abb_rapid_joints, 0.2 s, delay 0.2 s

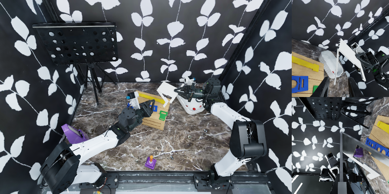R joints 4 96 66 25 -76 79, 392 -108 295, 17 99 -2, 10 -4 -99, 4. L joints -42 73 39 33 -4 -46, 326 34 278, 80 -61 -2, -40 -55 73, 31. Camera -120 63 871, 63 0 -78, 1 -100 1
T_ROB_R: MoveAbsJ [4.1,95.8,66.0,25.5,-75.8,78.6], vmax, fine, tool0;
T_ROB_R: g_MoveTo 4.0;
T_ROB_L: MoveAbsJ [-42.2,73.4,39.4,33.4,-4.2,-46.4], vmax, fine, tool0;
T_ROB_L: g_MoveTo 30.7;

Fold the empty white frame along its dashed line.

T_ROB_R: MoveAbsJ [2.9,93.1,65.4,17.5,-72.2,42.1], vmax, fine, tool0;
T_ROB_R: g_MoveTo 0.0;
T_ROB_L: MoveAbsJ [-23.6,78.0,45.0,19.4,32.7,-21.5], vmax, fine, tool0;
T_ROB_L: g_MoveTo 42.4;
